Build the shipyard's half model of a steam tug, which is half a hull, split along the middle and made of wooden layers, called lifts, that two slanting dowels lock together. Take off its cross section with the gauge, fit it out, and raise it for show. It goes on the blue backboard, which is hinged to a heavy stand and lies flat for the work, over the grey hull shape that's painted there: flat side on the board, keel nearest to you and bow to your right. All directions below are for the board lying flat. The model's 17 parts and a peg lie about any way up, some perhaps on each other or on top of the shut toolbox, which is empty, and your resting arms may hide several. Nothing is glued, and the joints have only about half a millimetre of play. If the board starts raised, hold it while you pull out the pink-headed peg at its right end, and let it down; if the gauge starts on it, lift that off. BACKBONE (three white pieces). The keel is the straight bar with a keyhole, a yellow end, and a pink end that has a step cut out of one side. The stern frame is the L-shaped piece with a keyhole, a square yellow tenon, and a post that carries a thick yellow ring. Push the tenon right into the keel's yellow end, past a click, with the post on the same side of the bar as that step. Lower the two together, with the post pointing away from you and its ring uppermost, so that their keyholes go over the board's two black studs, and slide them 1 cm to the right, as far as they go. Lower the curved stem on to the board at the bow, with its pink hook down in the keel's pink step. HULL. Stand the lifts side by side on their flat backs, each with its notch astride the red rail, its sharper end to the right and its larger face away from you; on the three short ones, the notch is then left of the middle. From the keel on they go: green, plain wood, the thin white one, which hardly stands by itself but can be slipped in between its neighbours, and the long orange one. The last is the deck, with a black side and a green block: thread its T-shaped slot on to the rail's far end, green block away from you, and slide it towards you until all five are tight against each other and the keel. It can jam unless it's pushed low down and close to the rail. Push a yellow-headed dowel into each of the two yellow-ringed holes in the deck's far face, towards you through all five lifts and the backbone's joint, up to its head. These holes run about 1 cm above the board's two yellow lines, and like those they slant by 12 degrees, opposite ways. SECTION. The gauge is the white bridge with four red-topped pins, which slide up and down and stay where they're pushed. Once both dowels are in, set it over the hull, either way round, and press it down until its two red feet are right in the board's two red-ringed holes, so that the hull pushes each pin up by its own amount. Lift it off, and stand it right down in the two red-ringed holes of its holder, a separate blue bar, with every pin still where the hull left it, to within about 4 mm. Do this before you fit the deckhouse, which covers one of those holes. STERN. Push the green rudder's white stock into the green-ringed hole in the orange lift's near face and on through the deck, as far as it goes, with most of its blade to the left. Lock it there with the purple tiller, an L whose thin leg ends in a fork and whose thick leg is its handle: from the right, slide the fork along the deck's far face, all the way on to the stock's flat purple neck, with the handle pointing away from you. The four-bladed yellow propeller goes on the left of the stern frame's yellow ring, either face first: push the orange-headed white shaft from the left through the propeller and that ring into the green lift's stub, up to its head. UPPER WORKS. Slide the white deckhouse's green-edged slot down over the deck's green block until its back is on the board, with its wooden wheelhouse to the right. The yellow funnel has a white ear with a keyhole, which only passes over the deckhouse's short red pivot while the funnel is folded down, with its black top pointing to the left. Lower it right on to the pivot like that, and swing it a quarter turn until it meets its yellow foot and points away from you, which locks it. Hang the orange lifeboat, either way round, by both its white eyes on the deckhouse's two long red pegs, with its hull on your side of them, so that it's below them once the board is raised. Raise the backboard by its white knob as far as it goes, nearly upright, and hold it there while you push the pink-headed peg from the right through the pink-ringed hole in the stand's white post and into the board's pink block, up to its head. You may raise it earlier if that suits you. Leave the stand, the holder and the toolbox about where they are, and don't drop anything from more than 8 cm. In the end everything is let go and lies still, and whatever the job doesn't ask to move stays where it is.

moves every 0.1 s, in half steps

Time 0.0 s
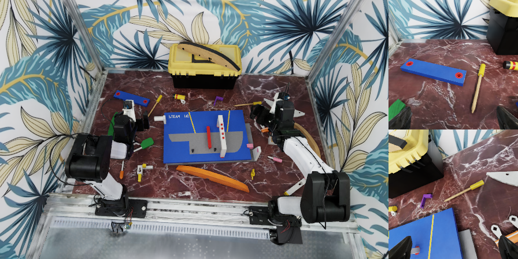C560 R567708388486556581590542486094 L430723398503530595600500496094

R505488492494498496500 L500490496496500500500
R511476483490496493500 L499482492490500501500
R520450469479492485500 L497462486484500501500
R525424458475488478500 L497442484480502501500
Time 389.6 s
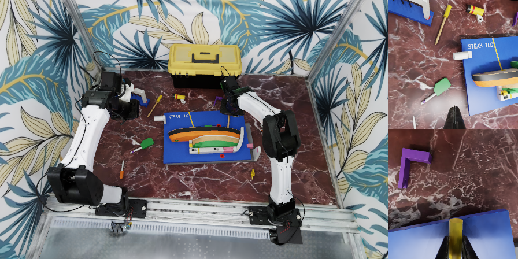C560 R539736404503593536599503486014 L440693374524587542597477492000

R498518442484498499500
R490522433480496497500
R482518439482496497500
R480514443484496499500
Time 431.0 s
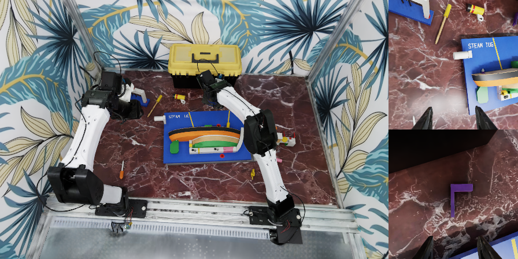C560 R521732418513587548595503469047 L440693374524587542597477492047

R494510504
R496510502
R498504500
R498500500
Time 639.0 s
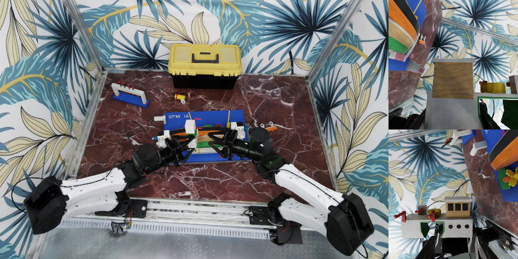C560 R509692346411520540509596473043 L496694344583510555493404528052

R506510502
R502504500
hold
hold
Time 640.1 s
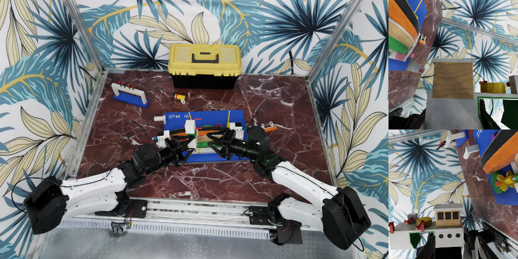C560 R508696348411523540511595470043 L496694344583510555493404528052

R469484512507492508500
R467478510509492509500
R467472512509492509500
R467470512509492509500
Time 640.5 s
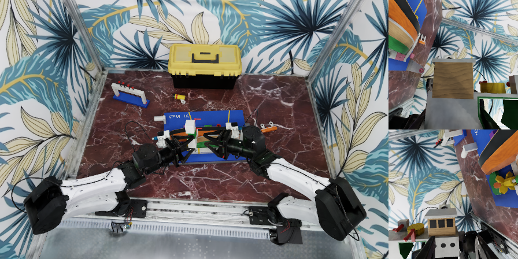C560 R505699350410523538512595470043 L496694344583510555493404528052

R467468512509494509500
R469470510507494510500
R468474508507496508500
R471474512505498508500
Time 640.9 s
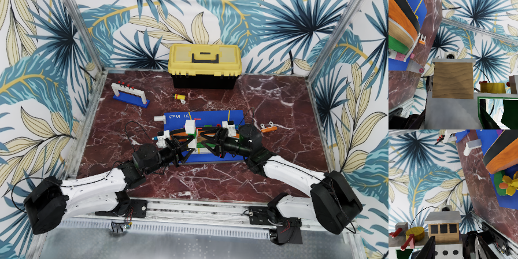C560 R502698350409522536512595471043 L496694344583510555493404528052

R471476512505498508500
R477476514505500508500
R477478514503500508500
R475476514503502508500
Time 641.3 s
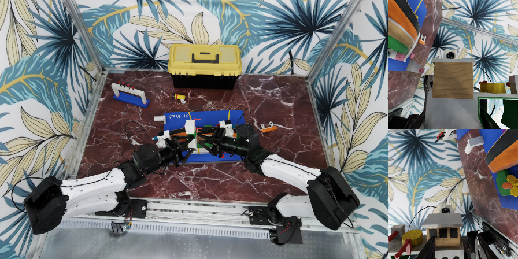C560 R499699351409521535512595472043 L496694344583510555493404528052

R477476514503502508500
R483476511502502506500
R485476511502500506500
R485476509502500506500 L502500496
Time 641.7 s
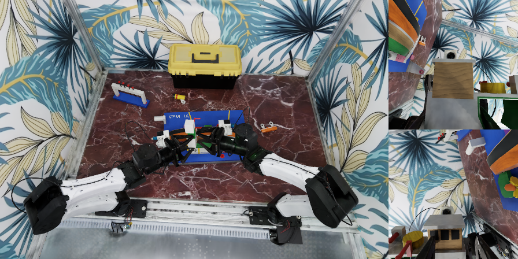C560 R499698351409521536511595472043 L496694344582510556493404528052

R486478507502500506500 L502500496
R486480507502500506500 L502500496
R488480505502498506500 L504500496
R490480503502498506500 L504500494
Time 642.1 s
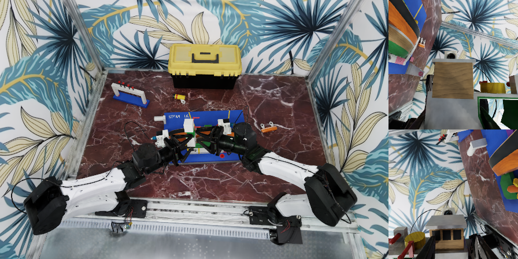C560 R498698353409521537510595471043 L495694345581510557492404528052

R494484500504498506500 L506500494
R496486498504498504500 L505500492
R496490498 L505502492
R496494496 L506502494
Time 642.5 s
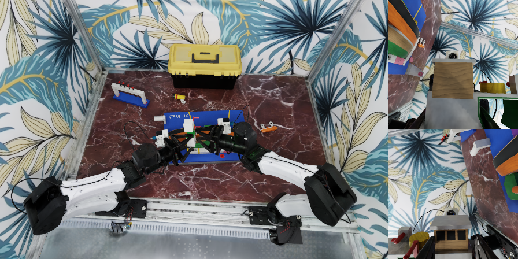C560 R497696353409519537509596472043 L495694345581510557492404528052

R496494496 L506502494
R496494496 L506502494
R498496496502498502460 L506502494
R498494496502498502460 L506502494
R498500496500498500479 L506500494
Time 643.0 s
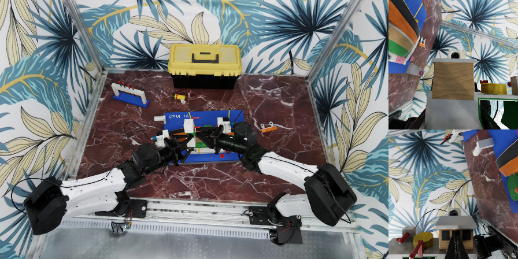C560 R497695353409518538508596473000 L495694345582510557492404528052

R500502496 L504500496
R500502496 L504500496
R500502496 L504500496
R500502496 L504500496
R500502496 L504500496
R500502496 L504500498
R500502496 L504500498
R500502496 L504500498
R500502496 L504500496
R500502496 L502500496
R500502496 L502498498
R517498489500498500540 L504498496
R535494482500498500540 L504498496
R547492477500498500529 L502500498
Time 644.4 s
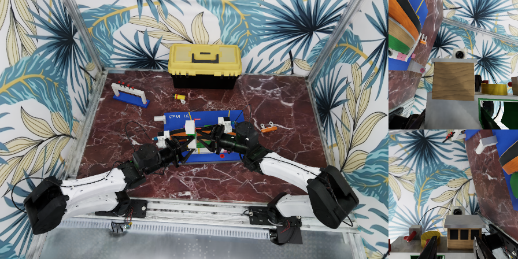C560 R498693351408516536507596475040 L497694343584510553493404528052

R553504479 L496496506
R551512487496502494500 L489504515498490502490
R540518495496506494500 L487508519498488504490
R538522498497506492500 L487510519498488504490
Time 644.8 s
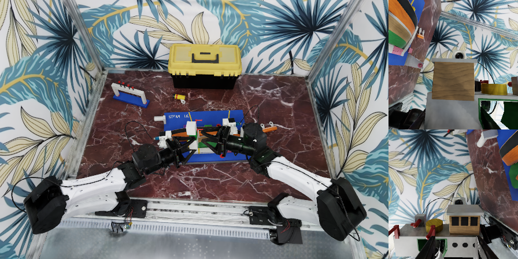C560 R503691348407515533507596474043 L498693342586509551493404528052

R536522500498508494500 L489508517498488504490
R538522502498508494500 L491506513498492504490
R538530500493508492500 L493494510502494498490
R538540500491508489500 L497486508504496496490
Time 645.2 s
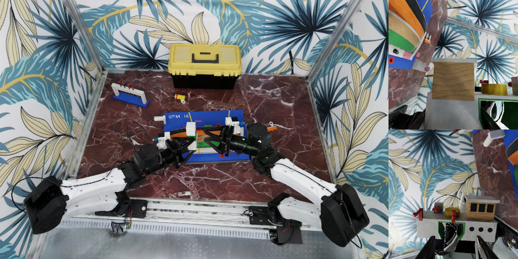C560 R505687347406512533505597478043 L497696343584514553496405530052

R538544498489508489500 L498482506506496494490
R532546500489508489500 L500482504506498494490
R526550500487508489500 L500482502504500494490
R522550505487508489500 L502486500504500496490
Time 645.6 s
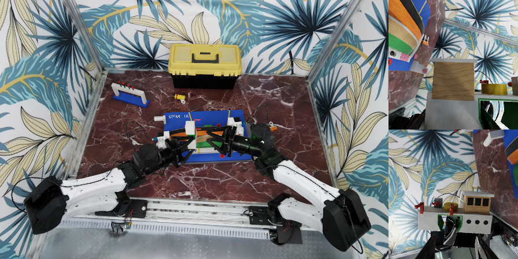C560 R507687346406512533505598478043 L496695344583512555495405529052

R522550505487508489500 L502490500
R522548507489510489500 L502492500
R520548507489510489500 L502494498
R516540505491508491500 L502496498
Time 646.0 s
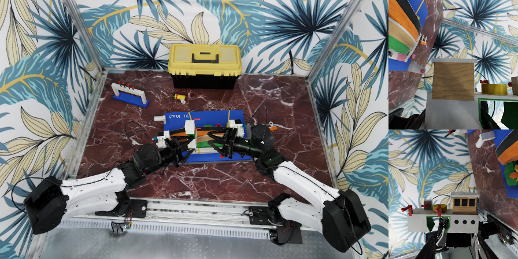C560 R508691346407516533507597475043 L496695344583511555493404529052

R512524505496506494500
R506510506498504496500
R504502506
R500498504
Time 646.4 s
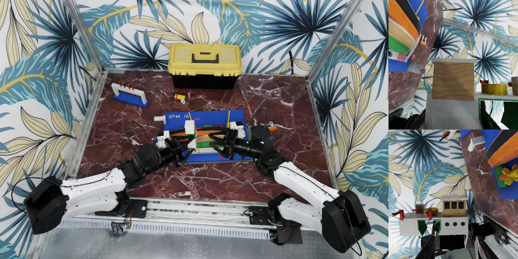C560 R510694346408519535510596473043 L496695344583511555493404529052

R500494502
R498492502
R498492502
R498492502
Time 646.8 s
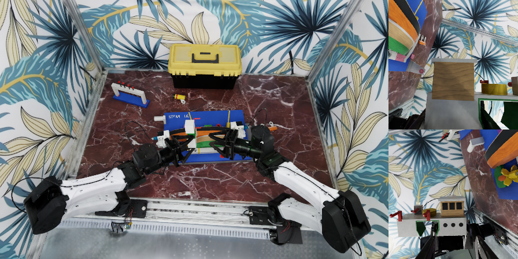C560 R510694347408519535510596472043 L496694344583510555493404528052

R498492502
R498492500
R498492500
R498494502
R500496502
hold
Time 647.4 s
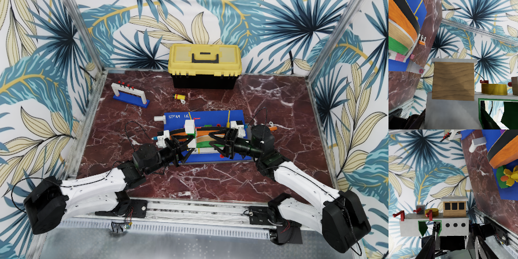C560 R510693347408519535509596473043 L496694344583510555493404528052

hold
hold
L506496528506500498490
L514490557512500495490
R505496522504500498500 L525476605521498489490
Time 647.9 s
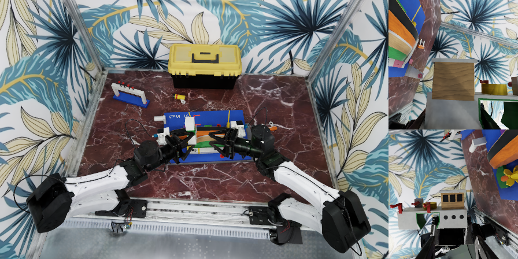C560 R510693347408519535509596473043 L497695350581510558493404527052

R511490543510500497500 L536460630531500482490
R517482575516498493500 L538444628537504478490
R518478591521494491500 L537424612544508473490
R519472601525490488500 L530418584542510473490
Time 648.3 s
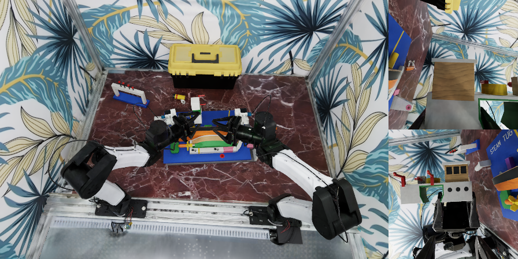C560 R514689362411519541511597480043 L503694373579501561488402517052

R518472599525488486500 L524434567537508478490
R516480585523486486500 L515456539527508484490
R513486573519486487500 L510474525519506489490
R508496556515486489500 L503486510514506493490
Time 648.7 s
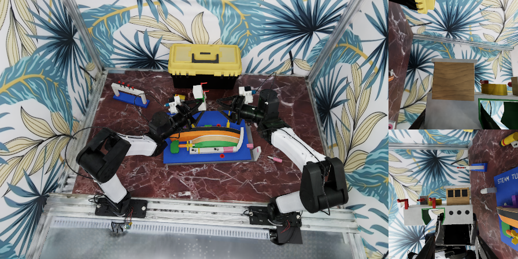C560 R518683380411518542517598493043 L506687381580488559481402506052

R505502544509488491500 L500494504508504495490
R502508526506490494500 L498498500506504498490
R501510514502490496500
R498512502500492496500 L498504500
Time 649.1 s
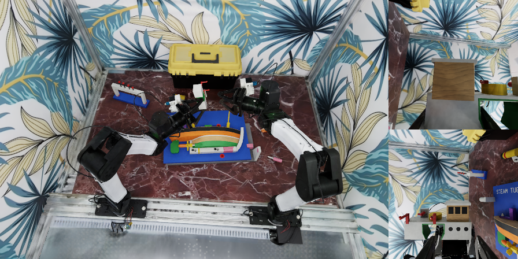C560 R519682386411519541520598499043 L506686382580486558480402504052

R496514498498492498500 L498506500
R494514494496494498500 L498506500
R494514494496494500500 L498506500
R494514496496494500500 L498504500
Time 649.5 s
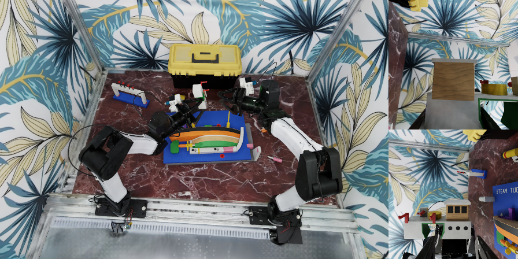C560 R519682385411519541521598500043 L506686382581485557479402503052

R496512496496496500500 L498504500
R496510496 L500506498
R498506496 L500506498
R500504498 L500506500
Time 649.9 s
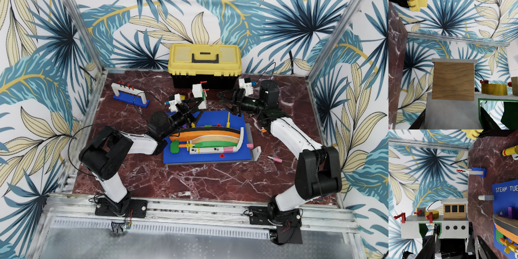C560 R519683385410520539521598499043 L506686382581484557479402503052

R500504498 L500506498
R500504500 L500506498
R500504500 L500506500
R500504500 L500506500
L500506500
L500506500
L500504500
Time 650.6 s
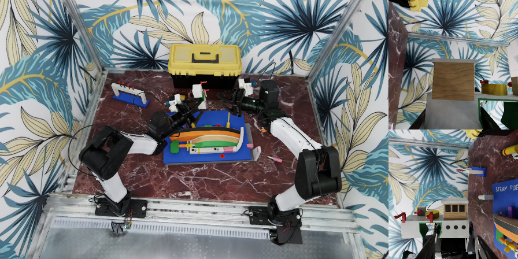C560 R519683385410520539521598499043 L506687382581485557479402503052

hold
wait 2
R481506509498494498500
R463510516498490498500
R463508516498490498500
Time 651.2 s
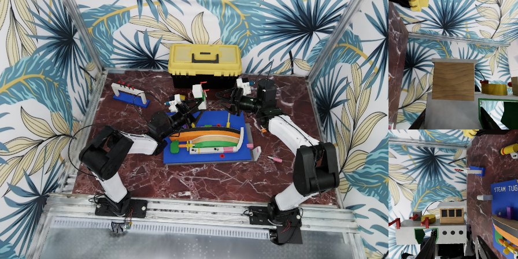C560 R517685387409521537522598497043 L506687382581485557479402503052

R459500511502488500500
R462492508504490500500
R467488510506492502500
R468490508504494502500
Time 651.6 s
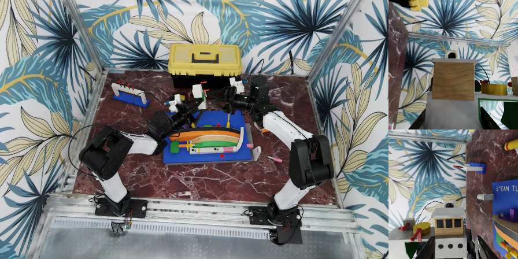C560 R512687389408522533522597497043 L506687382581485557479402503052

R472492506
R473488510
R479484509506500502500
R481482511506500502500
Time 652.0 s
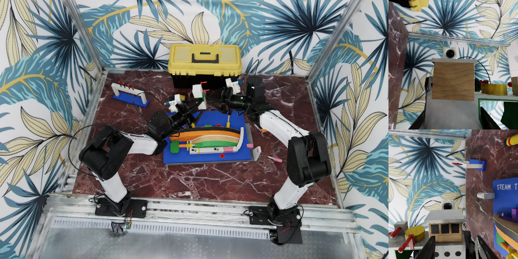C560 R509688389408523531523597497043 L506687382581485557479402503052

R481482513506502502500
R477484514506502502500
R477488514
R483486511
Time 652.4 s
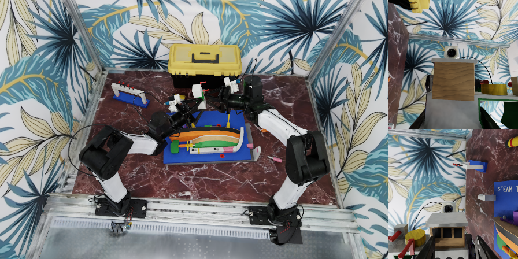C560 R507688390408523531523597497043 L505687382580485558480402503052

R485486509
R486484507 L502498496
R486484505 L502498496
R488484505 L502498496
R488484505 L502498496
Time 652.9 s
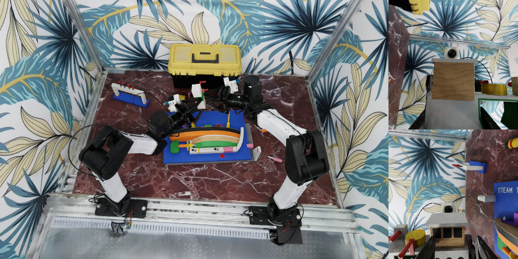C560 R506688390408523532523597497043 L505687383580485558480402503052

R488484505 L502498496
R490486503 L504498496
R494488500 L504498494
R496494496 L506498494
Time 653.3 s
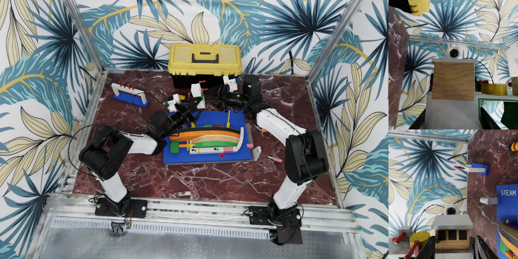C560 R506687391408522533523597498043 L504687383579485559479402503052

R496496496 L506500494
R496496496 L506500494
R496496496 L506500494
R498496496 L504500494
R498496496 L504500494
R498498496 L506500494
R498498498500498502460 L506500496
R498498498500498502460 L504500496
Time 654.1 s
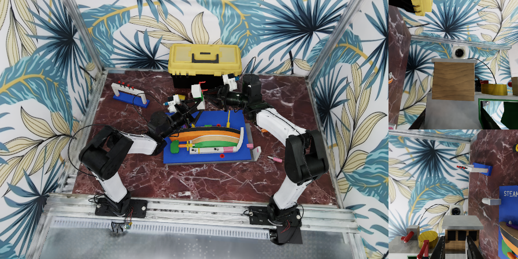C560 R505685391408520533521598501011 L504689383580487559481402505052

R502506498496500498479 L504492496
R504518496492500497500 L504484498
R504518496492500497500 L504484498
R504516496492500497500 L504484498
R504516496494500496500 L502484498
R504516496494500496500 L502484498
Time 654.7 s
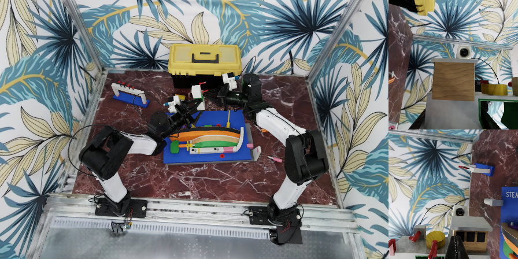C560 R505685391407519532521598502000 L505689383580488559481402505052

R504516496494500498500 L502484498
R504516496494500498500 L502484498
R504516496494500498500 L502484498
R504516496494500498500 L502484498
R504514496494500498500 L502484498
R504514496494500498500 L502484498
R521510491494500498540 L502486500
R537506484496500498540 L502486500
R549498479498500498528 L502494500
